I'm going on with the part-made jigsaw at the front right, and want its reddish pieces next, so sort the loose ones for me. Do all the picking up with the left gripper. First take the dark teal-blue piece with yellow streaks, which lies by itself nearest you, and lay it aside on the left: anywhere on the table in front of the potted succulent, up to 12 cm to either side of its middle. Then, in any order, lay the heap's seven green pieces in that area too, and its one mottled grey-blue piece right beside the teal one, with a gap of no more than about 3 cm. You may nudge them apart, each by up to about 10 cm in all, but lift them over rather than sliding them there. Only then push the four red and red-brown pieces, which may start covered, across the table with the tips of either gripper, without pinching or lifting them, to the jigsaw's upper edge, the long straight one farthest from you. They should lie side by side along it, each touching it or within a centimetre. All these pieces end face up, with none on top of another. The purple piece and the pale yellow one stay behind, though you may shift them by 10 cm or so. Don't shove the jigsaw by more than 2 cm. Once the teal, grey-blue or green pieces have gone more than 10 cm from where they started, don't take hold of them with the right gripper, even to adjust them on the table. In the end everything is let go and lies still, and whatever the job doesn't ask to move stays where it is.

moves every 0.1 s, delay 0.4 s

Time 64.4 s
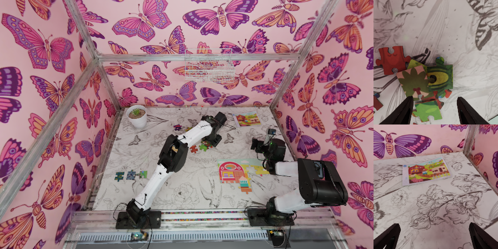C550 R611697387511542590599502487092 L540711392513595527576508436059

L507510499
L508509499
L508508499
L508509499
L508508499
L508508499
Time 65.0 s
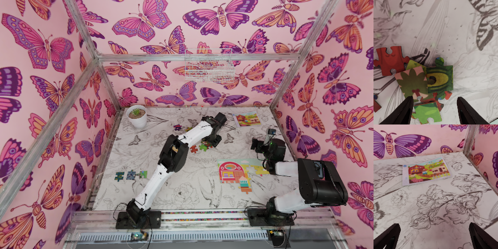C550 R611697387511542590599502487092 L540712392513595527576508436059

L508508499
L508508499
L508508499
L507507499
L505503501
L503500502
L502500502
L502500502
L502500502
L501500502
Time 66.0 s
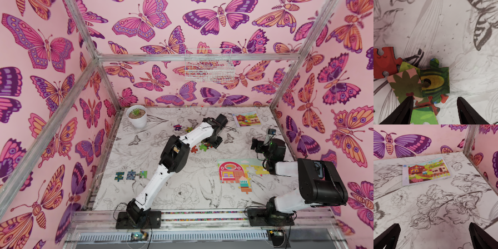C550 R611697387511542590599502487092 L541714391513595527575508435059

hold
hold
L501500502
L501500502
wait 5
L501503501502500502495
L501506501504501504495
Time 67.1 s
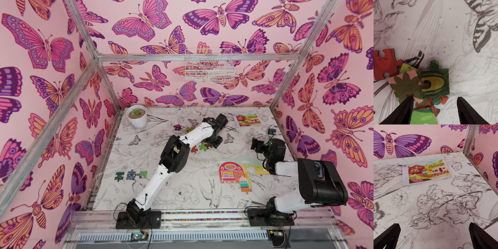C550 R611697387511542590599502487092 L542714392513595528575508435059

L502508502505501505494
L503509501506501506500
L501507500504500505500
L500505500502500503500
L498502501
L498499501
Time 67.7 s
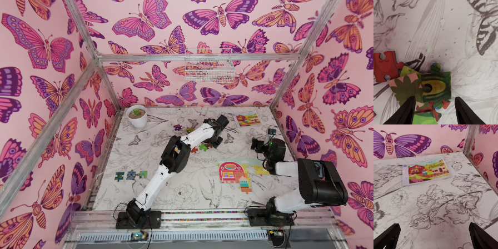C550 R611697387511542590599502487092 L542715393511595530575512435054

hold
hold
L499503500
L499505500
L499508500501499501500
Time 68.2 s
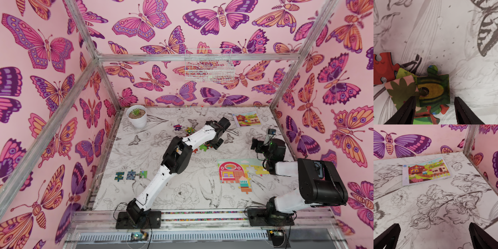C550 R611697387511542590599502487092 L543717393508594533574517435053

L498511499
L498509500
L498507500
L497507498
L497507497
L496507497
L496507497
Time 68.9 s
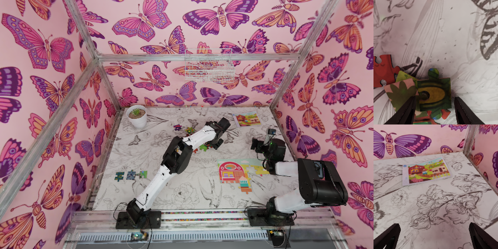C550 R611697387511542590599502487092 L543718393508593535574518435053

L496507497
L496507497
L496507497
L496507496
L496507496
L496507496
L496507497
L496508497
L496508497
L496509496498500502495
L496509496498500502495
L496509496498500502494
L496509496498500502494
L496508496498500502494
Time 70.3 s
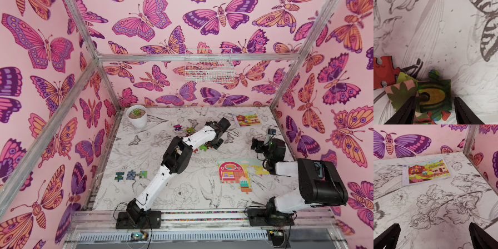C550 R611697387511542590599502487092 L543718394508593535574518436052

L496508496498500502494
L495508496498499502494
L495508496498499502494
L496508496498500502495
L496508496498500502495
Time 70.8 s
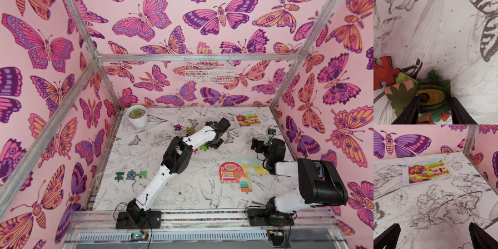C550 R611697387511542590599502487092 L543718394508593535574518435041

L496508496498500502507
L496508496498500502500
L496508496498500502500
L496508496498499502500
L495508496498500502500
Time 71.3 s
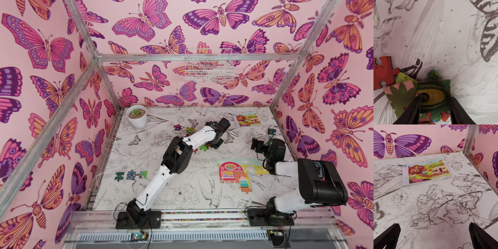C550 R611697387511542590599502487092 L543718394508593535574518435040

L498487499501499499500
L501467501504499496500
L490452500503498496500
L477437500503496496500
L467438499503494495500
L459445502504492493500
L454459503503491493500
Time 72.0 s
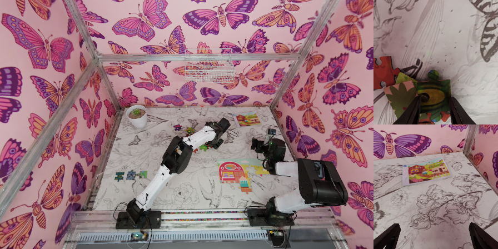C550 R611697387511542590599502487092 L543718393508593535574518435040

L471469506504493493500
L476473507504494492500
L476473505505494491500
L467471502504493491500
L476467508506494491500
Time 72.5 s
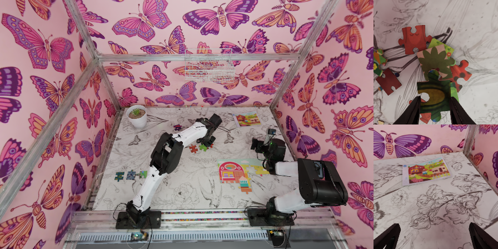C550 R611697387511542590599502487092 L527708390504594534578518440040

L477466511507494490500
L476470508506494491500
L467474503505493492500
L476473506505495492500
L475472507506495492500
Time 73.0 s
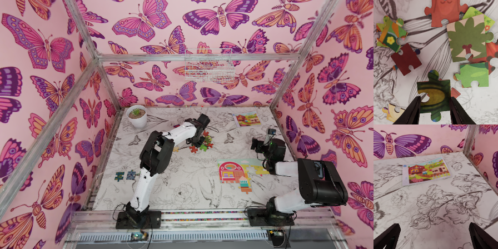C550 R611697387511542590599502487092 L513709389503594533583516447040

L474472506506495492500
L465474503505494493500
L475473505505496493500
L475474506506496493500
L474476505506496493500
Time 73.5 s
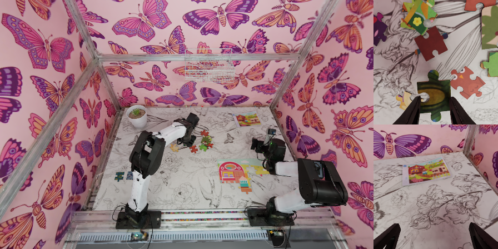C550 R611697387511542590599502487092 L500708388502595532587514454040

L464477502505495493500
L473476506505496494500
L474475506506496494500
L474477505506496494500
L465478501505495494500
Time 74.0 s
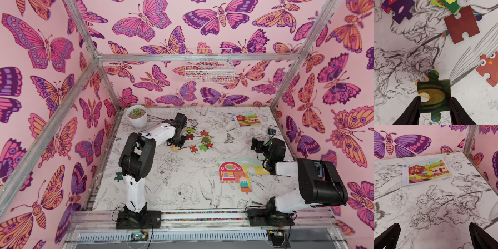C550 R611697387511542590599502487092 L486707387502595531591511461040

L473477504506496495500
L473477505506496495500
L472478504506497495500
L465479502505496495500
L472479504506496496500
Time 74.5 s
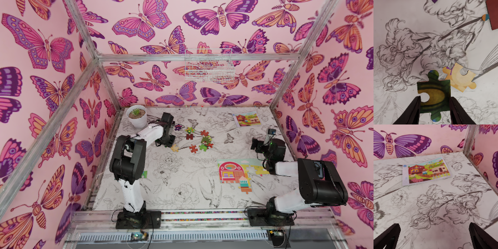C550 R611697387511542590599502487092 L471707386501595530595509469040

L473479504506496496500
L472480502505497495500
L465480502505496495500
L471480503505496496500
L473480501505497497500
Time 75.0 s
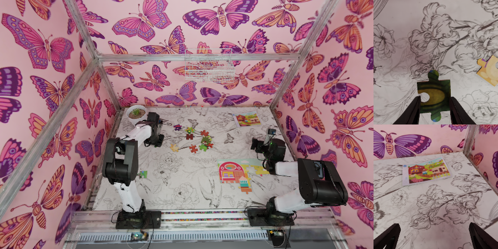C550 R611697387511542590599502487092 L457706385500595530597508477040

L472481500505497496500
L465481498504496496500
L471481499504497497500
L472481499504497497500
L472480501504498496500
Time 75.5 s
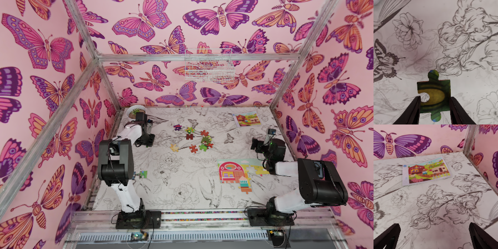C550 R611697387511542590599502487092 L444706385500595530599506484040

L464480501505496496500
L471480504505497497500
L472486505505497497500
L472491505504498497500
L468496505503497497500
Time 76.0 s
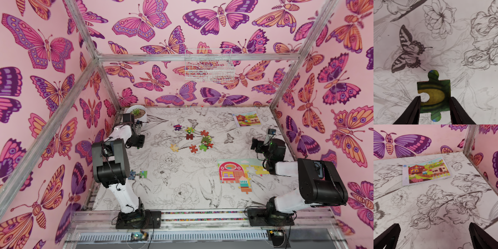C550 R611697387511542590599502487092 L429706383500596529600503491040

L466503505503496497500
L474506506504497498500
L480506509505499498500
L488499511506500499500
L492499510506500499500
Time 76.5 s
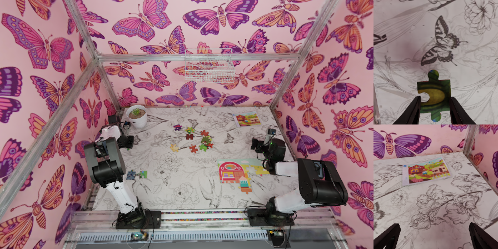C550 R611697387511542590599502487092 L415707381499596528600501499040

L494500509506500499500
L494503508506500498500
L494505506504500498500
L495502506504500498500
L497500507505500499500
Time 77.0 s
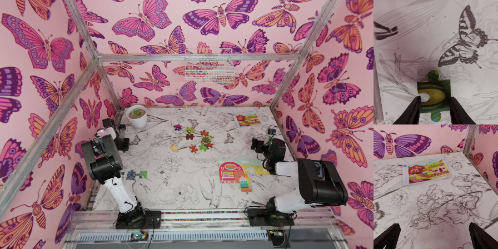C550 R611697387511542590599502487092 L409713381499596528600501502040

L498499507505500499500
L498500506505500499500
L498500507504500498500
L498497506504500498514
L498495506504500498514
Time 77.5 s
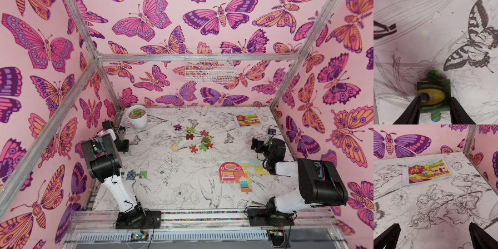C550 R611697387511542590599502487092 L407717381499596528600501502040

L498494505504500499509
L499494505504500499500
L499493505504500498500
L499493505503500498500
L499493505503500498500
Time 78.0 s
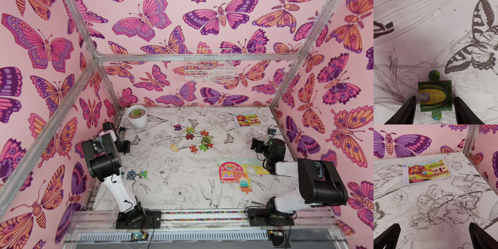C550 R611697387511542590599502487092 L407719381499596528600500502052

L500494504503500498500
L500493504503500498500
L500493504503500498500
L500494504503500498500
L500494504503500498500
L500494504503500498500
L500493505503500498500
L500494504503500498500
L499494504503500499500
L499494504503500499500
L499494504
L499494504
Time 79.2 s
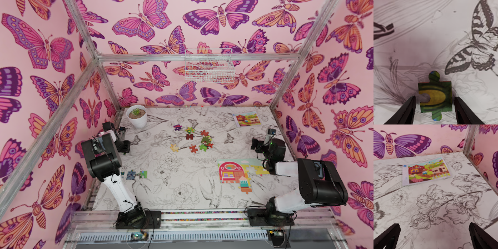C550 R611697387511542590599502487092 L407719381499596529600500502053

L497474508508500502500
L495453512513500504500
L509449513512501504500
L523449513510502503500
L530463509505503501500
L539479505501503500500
L540485502500501500500
L542485502500500500500
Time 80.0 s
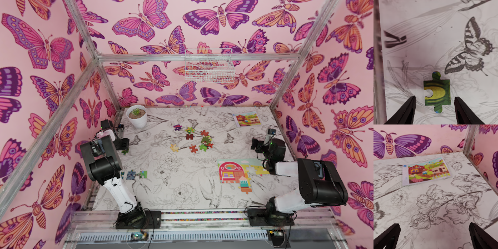C550 R611697387511542590599502487092 L407711383497593536600503502053

L530484501
L529485502501499500516
L532486502501499500516
L540486502501500500508
L532486502
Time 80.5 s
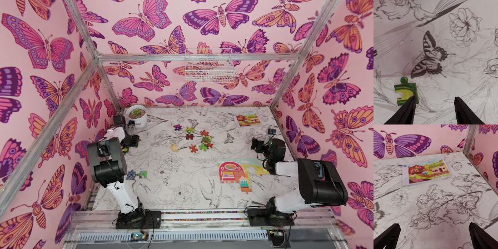C550 R611697387511542590599502487092 L424707386500593536600502494053

L531485501501499500500
L531485501501499500500
L539485503
L531484504502500500500
L531484506502499500500
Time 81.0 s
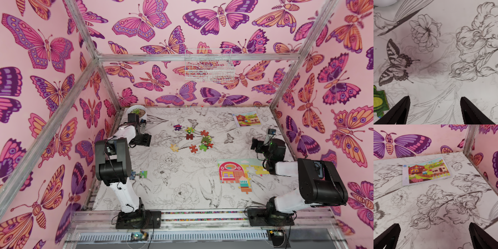C550 R611697387511542590599502487092 L438708387503594534599501489068

L530483508502498500500
L538484510502499500500
L531488508
L531492505500499500500
L532493505499499500500
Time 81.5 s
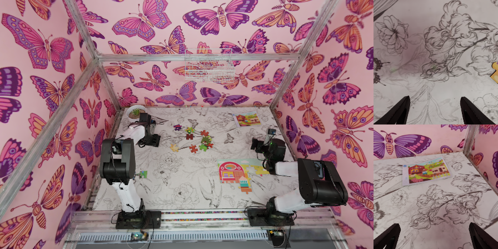C550 R611697387511542590599502487092 L451707387504595531599500485068

L539491507499500501500
L532491506
L531491504500499500500
L531492504499499500500
L538492507
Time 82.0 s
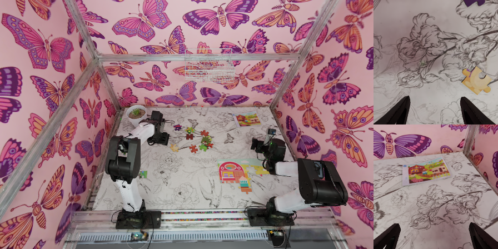C550 R611697387511542590599502487092 L465706388506595530598500481068

L531492505
L532492503500500500500
L532492503499500500500
L539491507499500500500
L530492504
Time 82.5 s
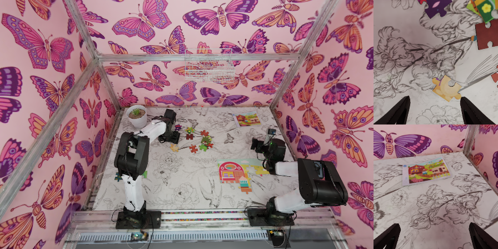C550 R611697387511542590599502487092 L480706390507596528597499477068

L532493501499500501500
L532493501499499501500
L539492505499500501500
L530493503
L531493500499500501500
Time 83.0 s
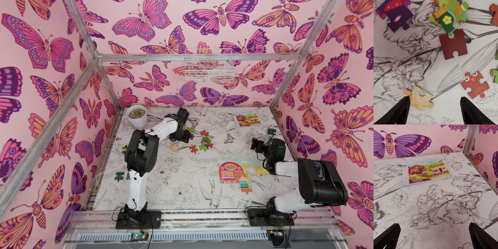C550 R611697387511542590599502487092 L494706392509596527596498473068

L532493500498500501500
L539493503498500500500
L528494501
L529497497498500501500
L529498497497500501500
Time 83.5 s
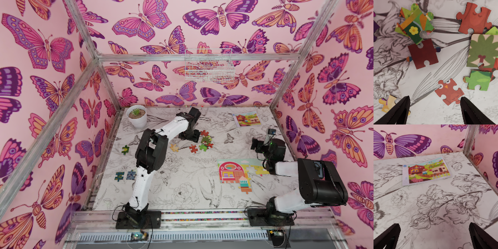C550 R611697387511542590599502487092 L509706393511596524595497469068

L532497501498500501500
L525504498
L518508493497500502500
L512510494
L510507498
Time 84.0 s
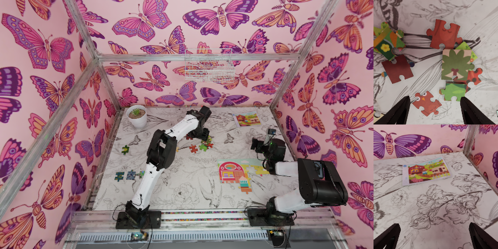C550 R611697387511542590599502487092 L522706395512597523594496466068

L508502499
L506500499
L506499500
L506501500
L506504500
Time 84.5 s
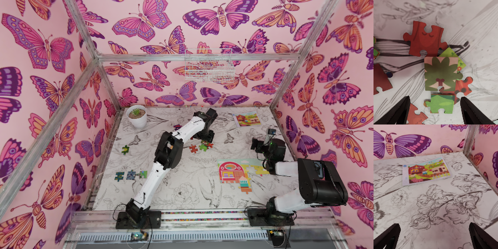C550 R611697387511542590599502487092 L529712395511597519593497465068

L506505500
L506505500501499499500
L504504499
L504503499
L503501499
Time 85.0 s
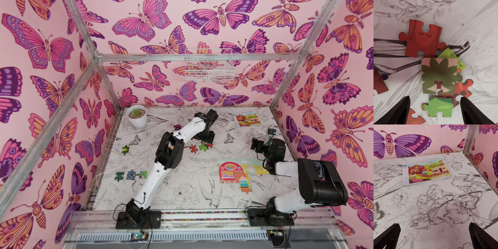C550 R611697387511542590599502487092 L530713395511597519594497465068

L504500499
L503500498
L503500498
L503500498
L503499498
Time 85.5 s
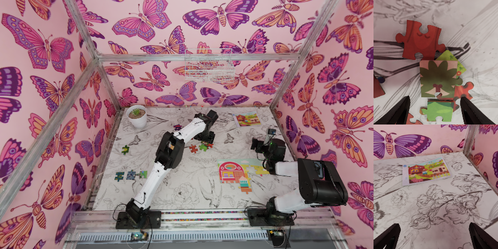C550 R611697387511542590599502487092 L530715395511597520593496465068

L503499498
L503499498
L503499498
L503499498
L503499498
L503503498
L504507498
L504509498
L504508499
L504508499
L503509500
L503510499
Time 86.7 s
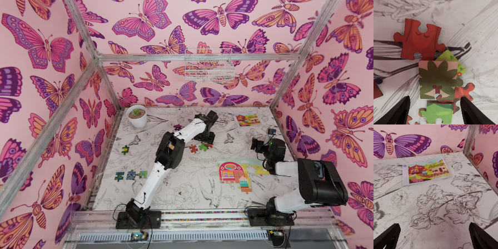C550 R611697387511542590599502487092 L530716395511597520594496465068

L503508499
L503505499
L503504499
L502504499
L502504499
